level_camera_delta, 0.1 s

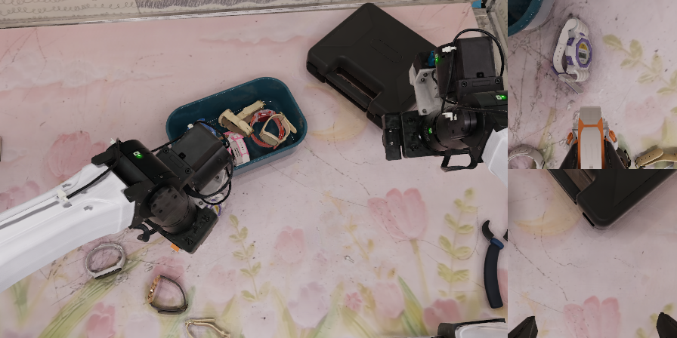R 246 660 363, -4 91 41, 99 0 10, 88. L -114 709 232, 6 99 10, 81 1 -59, 15. Camera 813, -2 91 42, 100 2 0

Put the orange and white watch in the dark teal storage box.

R500500500500500500501 L504496501501501499495
